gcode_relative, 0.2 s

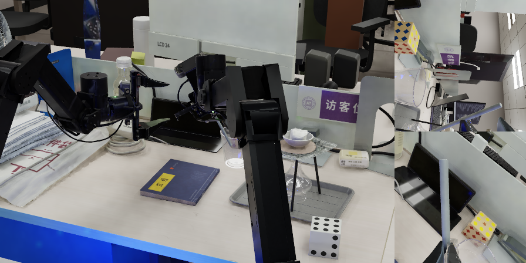R 554 30 186, 84 40 -37, 53 -74 41, 5. L 557 141 164, 72 -69 -3, 6 2 100, 86. Camera -749 -468 699, 85 34 -39, 37 -93 0

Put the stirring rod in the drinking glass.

T1 G91 G1 X18.1 Y0.5 Z6.0 A1.7 B-2.7 C-1.3 S0.0
T2 G91 G1 X0.0 Y0.0 Z0.0 A0.0 B0.0 C0.0 S87.3
